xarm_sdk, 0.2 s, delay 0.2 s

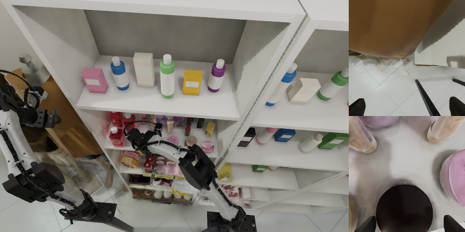R 332 58 396, 50 -15 -86, -25 -97 2, 75. L 278 477 662, 47 -2 -88, -1 -100 2, 94. Camera -110 -46 1315, 57 2 -82, 7 -100 2
right.set_servo_cartesian([332.1, 57.9, 396.2, 178.7, -31.2, -14.1])
right.set_gripper_position(679)
left.set_servo_cartesian([277.9, 477.2, 662.2, 178.6, -28.3, 0.0])
left.set_gripper_position(850)

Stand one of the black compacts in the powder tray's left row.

right.set_servo_cartesian([344.3, 59.4, 379.9, 178.6, -31.2, -12.4])
right.set_gripper_position(667)
left.set_servo_cartesian([277.8, 477.1, 662.3, 178.6, -28.3, 0.0])
